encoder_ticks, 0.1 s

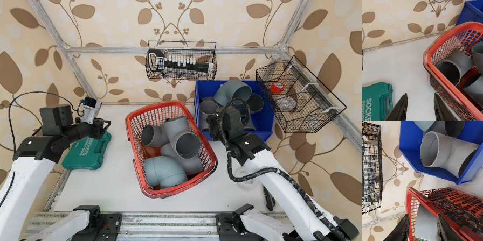R joints 25 68 67 -31 13 87, 349 -184 301, 84 16 -52, -47 -27 -84, 37. L joints 0 63 69 -42 14 10, 328 265 316, 79 -25 -57, -30 -95 0, 36. Camera -54 -59 799, 63 1 -78, 0 -100 -1
2336,2821,2805,1694,2193,3040,37,2045,2762,2837,1566,2211,2161,36

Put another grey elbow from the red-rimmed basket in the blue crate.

2383,2819,2876,1545,2115,3104,36,2045,2762,2837,1566,2211,2161,36
